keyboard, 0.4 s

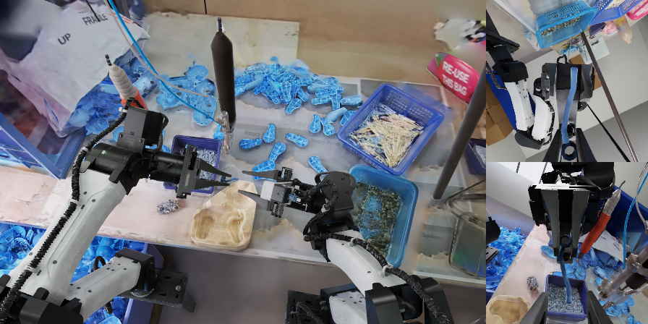R -3 605 288, -97 -5 25, 24 -47 85, 37. L -46 569 279, 94 32 -7, 21 -43 88, 13. Camera 851, -1 87 49, 100 2 0

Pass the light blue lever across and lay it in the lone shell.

R> d47 f24 w60 k13 e16 l3 z9 L> a44 f10 w20 i18 q2 j5 x13
